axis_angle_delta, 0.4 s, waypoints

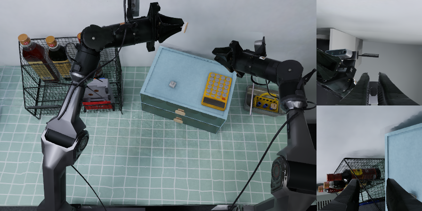R 470 -198 325, 60 68 -42, -15 -42 -89, 24. L 454 -56 467, 32 -94 -10, 7 -9 99, 6. Camera -1 1 937, 43 -1 -90, 0 -100 1

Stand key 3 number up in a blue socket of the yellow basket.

right position: -5.2 7.8 13.5; rotation: 0.99 -0.14 0.06 30.5; gripper: 2.4
left position: 0.2 0.3 0.0; rotation: -0.13 0.54 0.83 0.2; gripper: 0.2
